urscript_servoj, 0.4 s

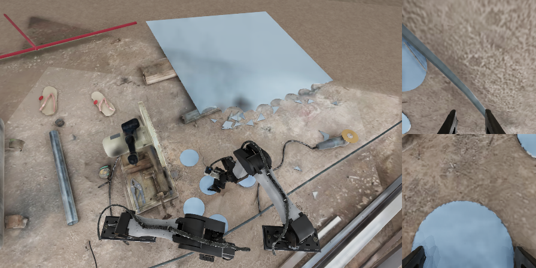R joints 31 173 80 28 -34 -38, 310 -10 21, 1 66 -75, 98 -17 -14, 93. L joints -97 151 62 -3 0 0, -38 0 71, 0 2 -100, -99 12 0, 31. Camera -111 44 1224, 52 1 -85, 5 -100 2
servoj([0.5451, 3.0150, 1.3970, 0.4849, -0.5965, -0.6619]) # right
rq_move(0) # right
servoj([-1.6942, 2.6319, 1.0871, -0.0441, 0.0021, -0.0040]) # left
rq_move(170) # left

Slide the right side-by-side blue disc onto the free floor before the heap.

servoj([0.5400, 3.0032, 1.3888, 0.4602, -0.5941, -0.6615]) # right
rq_move(168) # left
